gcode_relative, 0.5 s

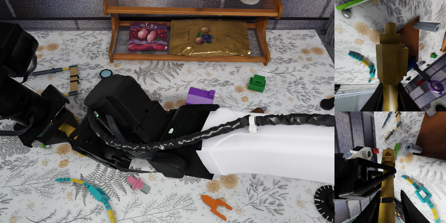R 217 149 156, 32 73 -60, -4 -63 -78, 41. L 254 180 135, 12 -44 -89, 67 -63 40, 26. Camera -30 4 590, 59 -2 -81, -2 -100 1

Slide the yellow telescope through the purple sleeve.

T1 G91 G1 X0.9 Y-0.3 Z0.5 A0.0 B-0.3 C-0.3 S0.0
T2 G91 G1 X0.7 Y-0.4 Z0.3 A-0.1 B-0.2 C0.0 S38.4
